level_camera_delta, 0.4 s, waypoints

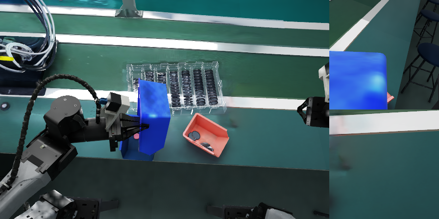R 362 509 203, 3 90 43, 100 1 -8, 38. L -52 535 173, 97 19 14, 19 -28 -94, 2. Camera 803, 0 93 38, 100 0 0

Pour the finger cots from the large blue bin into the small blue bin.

R500500500500500500501 L536521496499513563498
